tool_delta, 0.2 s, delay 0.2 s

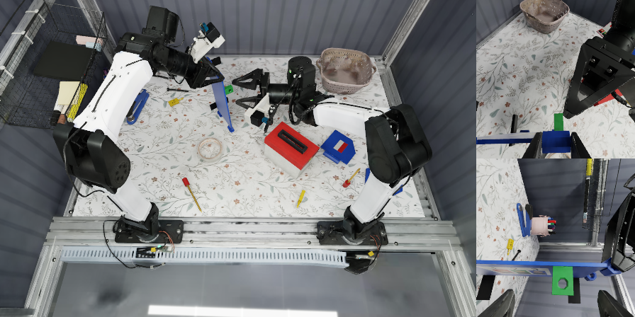R -7 609 546, -97 14 19, -12 -99 11, 70. L -63 550 555, 74 61 27, 44 -13 -89, 23. Camera 840, -1 88 47, 100 1 0

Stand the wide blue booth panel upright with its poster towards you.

R497507513498498500499 L500498501500500500477
